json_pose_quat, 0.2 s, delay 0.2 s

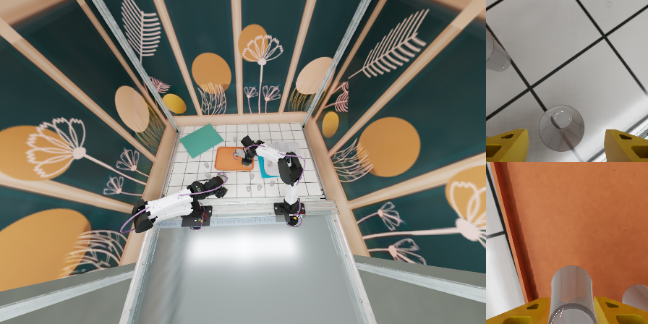R 330 -22 81, 12 35 -93, 97 -25 3, 25. L 132 134 82, 39 -33 -86, -59 -80 4, 46. Camera -167 -11 946, 49 0 -87, -3 -100 -2
{"right": {"position": [0.330, -0.022, 0.081], "rotation": [0.102, -0.776, -0.602, -0.158], "gripper": 0.025}, "left": {"position": [0.132, 0.134, 0.082], "rotation": [0.102, 0.917, -0.297, 0.248], "gripper": 0.046}}

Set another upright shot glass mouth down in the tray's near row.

{"right": {"position": [0.333, -0.023, 0.066], "rotation": [0.106, -0.781, -0.598, -0.145], "gripper": 0.011}, "left": {"position": [0.137, 0.133, 0.057], "rotation": [0.083, 0.923, -0.300, 0.225]}}
